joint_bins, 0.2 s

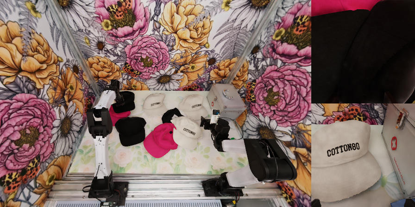R joints -1 90 22 48 3 0, 396 -320 95, 94 -7 -34, -7 -100 3, 93. L joints 3 141 126 -50 -1 -108, 579 332 61, 42 4 -90, 84 35 41, 50. Camera -60 58 795, 64 -1 -76, -1 -100 0

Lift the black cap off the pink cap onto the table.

128 128 128 128 128 128 255 128 127 127 128 128 128 76
